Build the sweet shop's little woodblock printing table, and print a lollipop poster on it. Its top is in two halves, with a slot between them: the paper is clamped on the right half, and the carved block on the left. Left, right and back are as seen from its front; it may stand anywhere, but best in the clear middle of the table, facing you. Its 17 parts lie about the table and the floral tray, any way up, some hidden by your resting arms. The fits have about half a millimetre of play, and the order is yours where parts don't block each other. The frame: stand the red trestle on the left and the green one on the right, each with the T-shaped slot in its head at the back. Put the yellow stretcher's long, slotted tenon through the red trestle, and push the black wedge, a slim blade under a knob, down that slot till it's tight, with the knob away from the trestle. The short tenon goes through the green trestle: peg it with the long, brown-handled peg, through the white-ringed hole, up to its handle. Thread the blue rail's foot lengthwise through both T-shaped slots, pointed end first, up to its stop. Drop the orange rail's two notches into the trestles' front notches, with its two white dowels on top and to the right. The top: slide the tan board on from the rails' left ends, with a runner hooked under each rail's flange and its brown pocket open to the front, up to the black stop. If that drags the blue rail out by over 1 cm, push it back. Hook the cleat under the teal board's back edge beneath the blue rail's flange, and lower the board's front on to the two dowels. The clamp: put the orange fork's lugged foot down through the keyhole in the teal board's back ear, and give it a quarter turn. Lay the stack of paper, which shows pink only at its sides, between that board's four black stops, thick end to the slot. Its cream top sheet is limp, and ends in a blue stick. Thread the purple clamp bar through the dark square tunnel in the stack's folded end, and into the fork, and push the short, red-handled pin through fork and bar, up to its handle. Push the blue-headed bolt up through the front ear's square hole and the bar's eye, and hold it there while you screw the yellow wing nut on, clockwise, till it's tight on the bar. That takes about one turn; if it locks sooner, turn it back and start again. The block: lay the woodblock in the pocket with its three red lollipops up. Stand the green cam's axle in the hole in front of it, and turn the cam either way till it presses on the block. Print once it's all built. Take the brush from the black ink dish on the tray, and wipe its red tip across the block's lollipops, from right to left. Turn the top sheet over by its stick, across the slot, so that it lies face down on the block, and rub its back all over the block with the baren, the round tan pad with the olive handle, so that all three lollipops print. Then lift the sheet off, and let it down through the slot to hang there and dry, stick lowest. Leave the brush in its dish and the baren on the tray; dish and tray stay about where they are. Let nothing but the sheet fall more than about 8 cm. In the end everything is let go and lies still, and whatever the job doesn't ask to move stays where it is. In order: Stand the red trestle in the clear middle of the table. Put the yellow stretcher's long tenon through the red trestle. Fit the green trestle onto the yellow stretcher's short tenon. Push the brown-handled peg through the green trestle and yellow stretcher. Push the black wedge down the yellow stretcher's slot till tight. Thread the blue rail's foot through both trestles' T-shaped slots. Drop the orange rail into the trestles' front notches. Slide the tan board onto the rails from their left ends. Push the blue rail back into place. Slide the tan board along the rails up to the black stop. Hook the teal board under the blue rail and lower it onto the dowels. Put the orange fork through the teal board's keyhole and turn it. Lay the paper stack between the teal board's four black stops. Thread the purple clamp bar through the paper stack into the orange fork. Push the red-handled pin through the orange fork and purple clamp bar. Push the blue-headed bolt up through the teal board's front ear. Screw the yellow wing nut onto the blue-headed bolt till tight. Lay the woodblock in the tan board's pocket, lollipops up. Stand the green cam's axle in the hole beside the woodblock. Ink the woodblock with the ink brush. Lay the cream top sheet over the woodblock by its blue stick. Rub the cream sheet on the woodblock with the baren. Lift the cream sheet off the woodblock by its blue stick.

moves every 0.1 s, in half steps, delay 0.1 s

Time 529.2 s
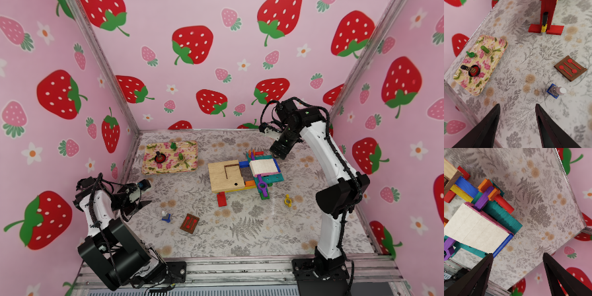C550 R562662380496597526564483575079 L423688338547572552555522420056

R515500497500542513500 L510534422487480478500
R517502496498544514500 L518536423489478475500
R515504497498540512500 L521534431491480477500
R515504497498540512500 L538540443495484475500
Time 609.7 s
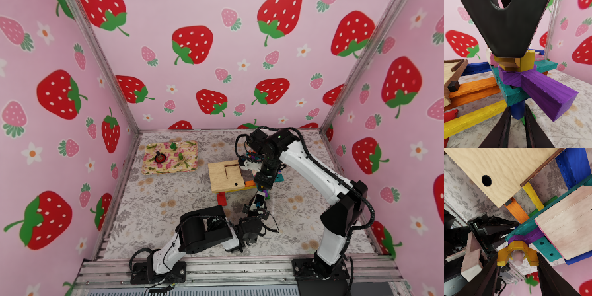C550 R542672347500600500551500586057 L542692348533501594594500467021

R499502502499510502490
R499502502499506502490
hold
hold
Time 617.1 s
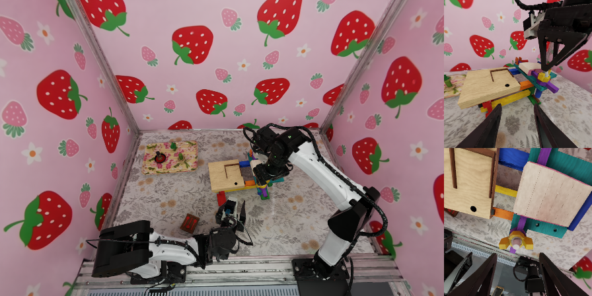C550 R542665346492599508591504541067 L513674331534510594594496466071

R474456512538498511500 L406562510478502544509
R472462515542500509500 L410576505473504548505
R473470519539502507500 L422588502472506549500
R467470524543502508500 L420598496467506551500
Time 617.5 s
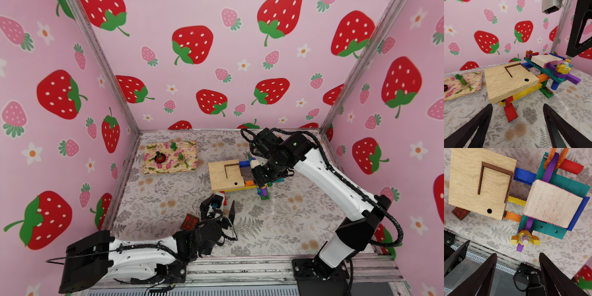C550 R538661345487597523590501545067 L499675333533521592594504466080

R464470530546504510500 L418600489463506550500
R466472529542504512500 L425594487467504545500
R461468530547506516462 L420594480464504543500
R457468532550508518462 L417598474460502542500
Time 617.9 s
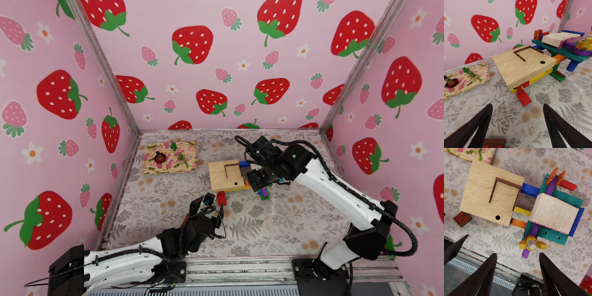C550 R533660345485591538589496546049 L490682333531537588592513462080

R461470530545508517481 L424590475463502537500
R457466529546510523500 L422590466460502535500
R457466529549512526500 L420590459456502534500
R461468525543510523500 L427580462460500532500
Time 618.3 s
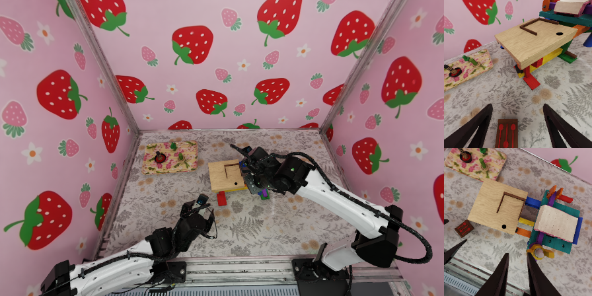C550 R527661345480583553589493545030 L480690330526553581590516460080

R460466519545512527500 L426580454456500531500
R458464519548514533500 L426578445451500530500
R469466515542514530500 L436560452459498523500
R470464511543516536500 L439552446456498518500
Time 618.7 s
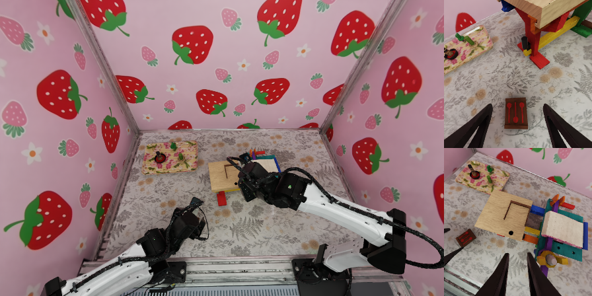C550 R522663343475572565590493543030 L470698325520569569589516458080

R471462507545518543500 L439546438453496515500
R478470489548520548500 L440544434446494512500
R484470481547520553500 L449542431443494509500
R497466482545524559500 L480534468449494502500
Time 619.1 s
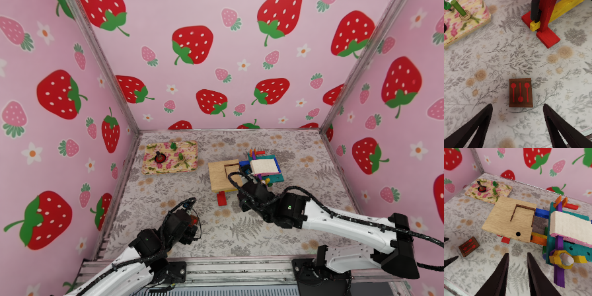C550 R520667337468557576592498540030 L462703319515582555591509460080

R508462481541526563500 L509530502455494494500
R514462493539522556500 L517524511467498496500
R516466506535520548500 L518510510484502494500
R517470514533518541500 L513498503497504495500
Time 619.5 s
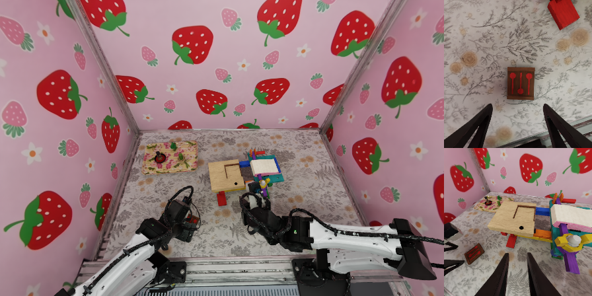C550 R522671333464538585593509535030 L463707318514592537593501463080

R515474513532514537500 L505494504
R515476507533512533500
R516476506533510533500
R508464506526508528500 L494500500
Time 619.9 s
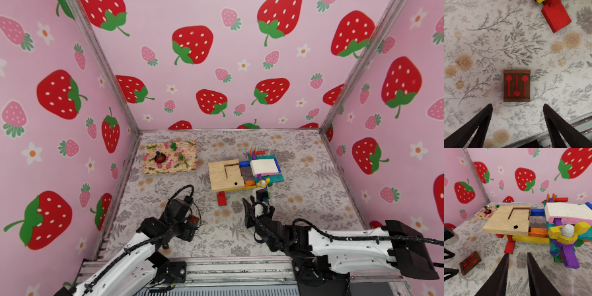C550 R525675333464525590593514534030 L464706319516591538592499462080

R508466506525508526500 L496500499
R508468506523508525500 L497502497
R510484503522508521500 L497502497
R509480505517508517500 L497502497
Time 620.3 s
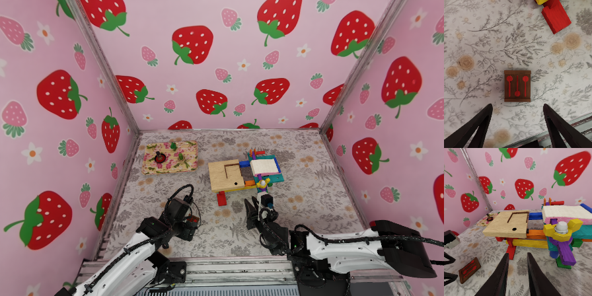C550 R527677332463515592592517534030 L464706319516591538592499462080

R506472505516506519500
R507472504516506519500
R512484502516506516500
R513490500516506516500
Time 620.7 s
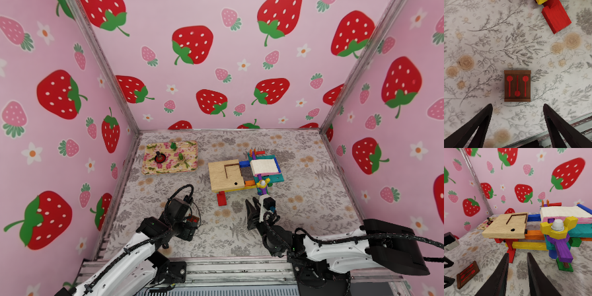C550 R528677332464508593592519534030 L464706319516591538592499462080

R512482502513506516500
R507474504510506516500
R505468504508506515500
R503476503507504511500
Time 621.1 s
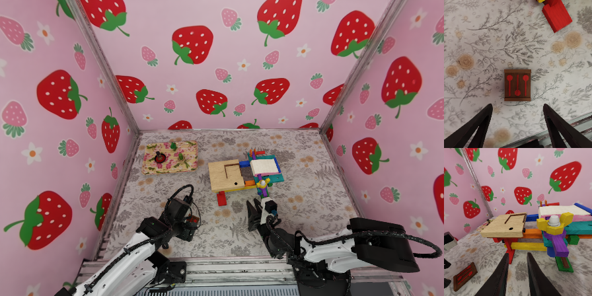C550 R529677332464504593592521534030 L463706319516591538592500462080

R503482503505504507500
R503486503505504504500
R503490503505504504500
R502494501
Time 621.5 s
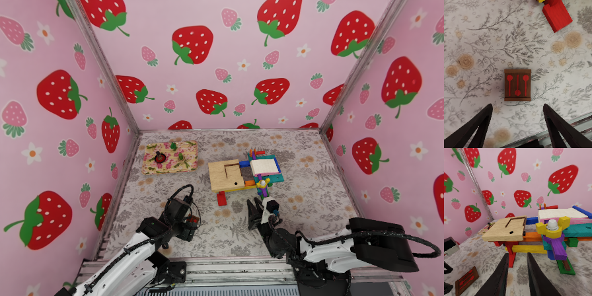C550 R529676333466501594592523533030 L463706319516591538593500462080

hold
hold
hold
hold
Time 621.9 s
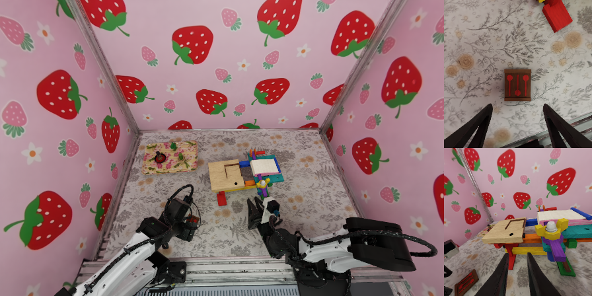C550 R529675333466500594592523533030 L463706319516591538593500462080

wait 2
L505520509
L507536516
L509546518
L507550516
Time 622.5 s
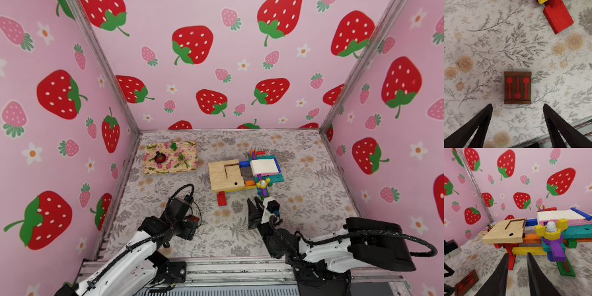C550 R529675333466500594592523533030 L464710320515592537593500462080

L509542518
L509534518
L508530515
L506524508
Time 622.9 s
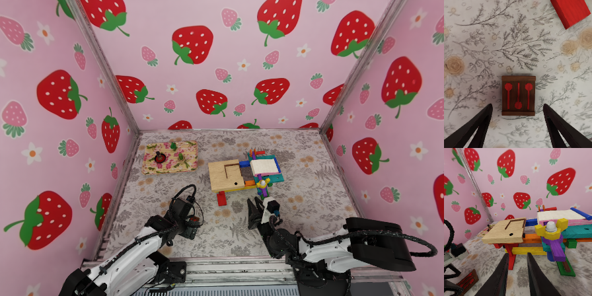C550 R529675333466500594592523533030 L464715322514592536593500462080

L505524507
L503526505
L502530504
L503528503
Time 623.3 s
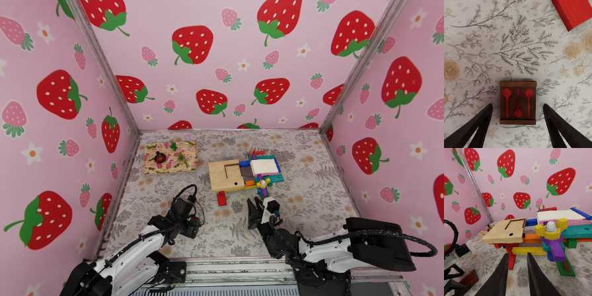C550 R529675333466500594592523533030 L465717324515592537593500462080

L502522501
L501516498
L498514496
L498514493
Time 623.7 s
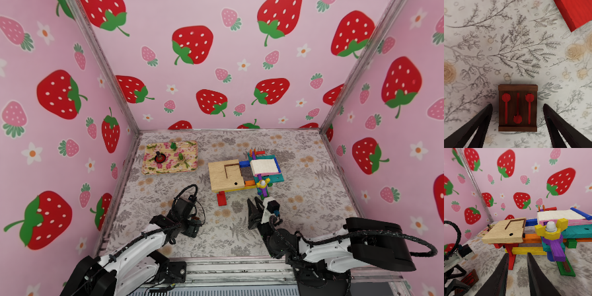C550 R529675333466500594592523533030 L466718325515591538593500462080

L498516493
L496516492
L498514493
L498508496
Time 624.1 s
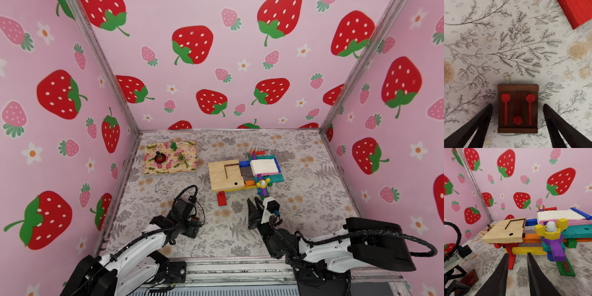C550 R529675333466500594592523533030 L465719324515592537593500462080

hold
hold
hold
hold
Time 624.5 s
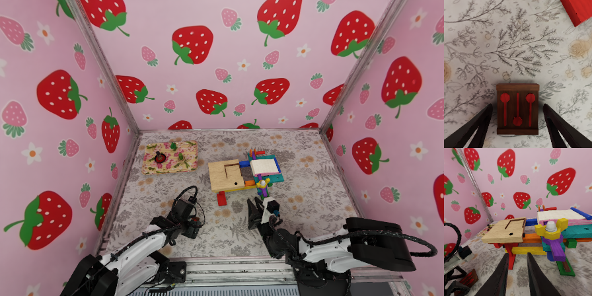C550 R529675333466500594592523533030 L466719324515591537593500462080

L498500499499500502460
L498500499499500502460
L500500500499500502460
L500500500499500502460
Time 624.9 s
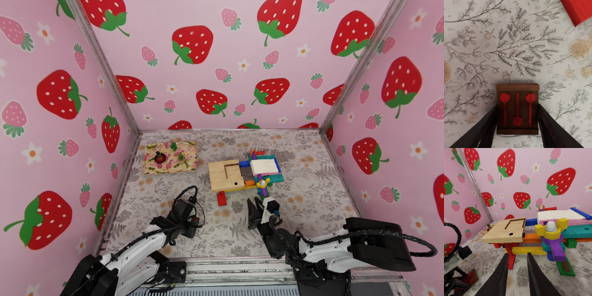C550 R529675333466500594592523533030 L466720324516591537593500462059

L500500500499500502460
L500498500500500500460
L503482500
L503468500
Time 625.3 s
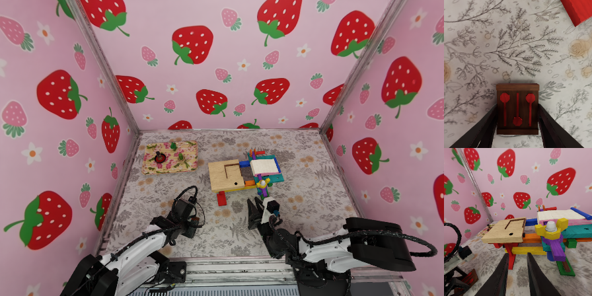C550 R529675333466500594592523533030 L465719324515592537593500462059

L503454500
L505442504
L504456501
L500474497
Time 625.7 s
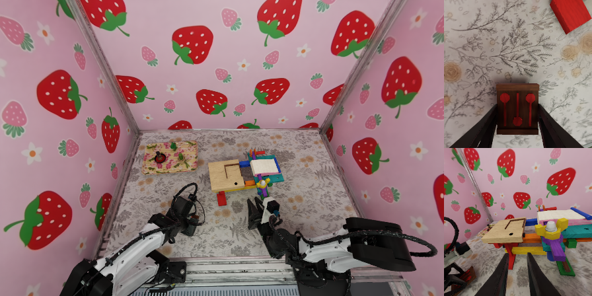C550 R529675333466500594592523533030 L466713325516591538592500462059

L500490494
L501490498
L503488503
L505488504
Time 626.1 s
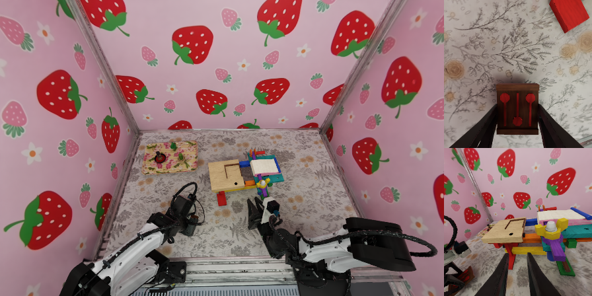C550 R529675333466500594592523533030 L465713324514592535592500462059

L506488505505500497490
L506490505
L502494504
L500496503
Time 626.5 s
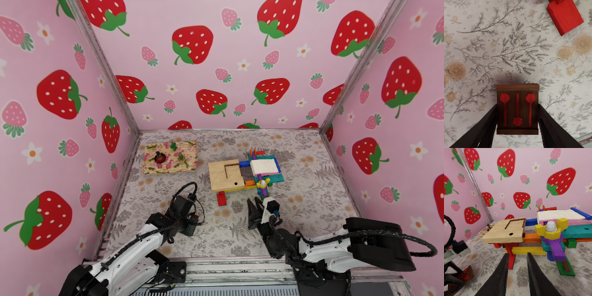C550 R529675333466500594592523533030 L466712324516592537592500462059

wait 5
L488462480496494502490
L478424458495490503490
L478388458492482504490
L477382459486478507490
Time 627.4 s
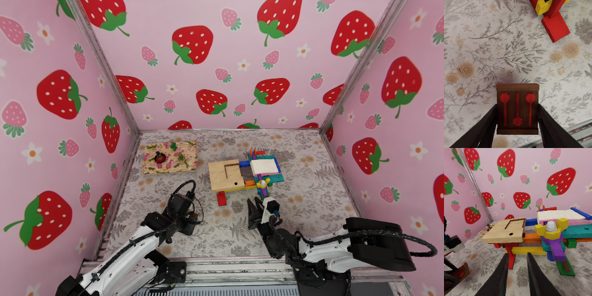C550 R529675333466500594592523533030 L466699323518589542593498464059

L482392472480472512490
L487400481477470515490
L502406501480468514490
L511406517486466514490
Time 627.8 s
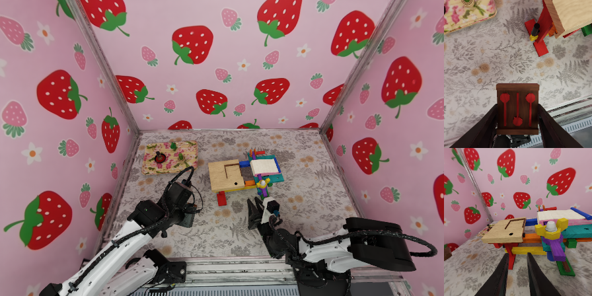C550 R529675333466500594592523533030 L468676323513591539597496476059

L527416536490466512490
L538426548493466512490
L540448549494470510490
L539466546495474509490
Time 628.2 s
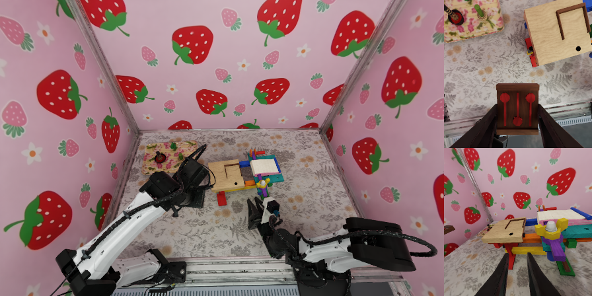C550 R529675333466500594592523533030 L478661332507592538599497489059

L538480542497476510490
L522492526497482510490
L528500532498484509490
L533504538498484509490
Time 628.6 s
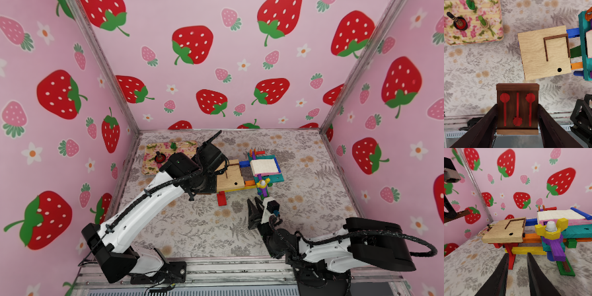C550 R529675333466500594592523533030 L485657339503592538600498499059

L551502551501484508490
L536508538501488508490
L536518535501488508490
L537520539501488508490
